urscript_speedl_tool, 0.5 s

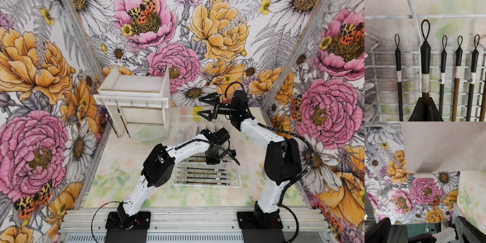R 90 542 562, -99 1 14, 1 100 -2, 87. L 176 788 392, 27 96 3, -4 4 -100, 7. Camera 873, 0 76 65, 100 0 0

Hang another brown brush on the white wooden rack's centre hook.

speedl(in_tool([0.000, 0.000, 0.000, 0.00, 0.00, 0.00]), a=5) # right
rq_move(18) # right
speedl(in_tool([0.026, -0.020, -0.113, 0.27, 0.20, -0.09]), a=5) # left
rq_move(255) # left
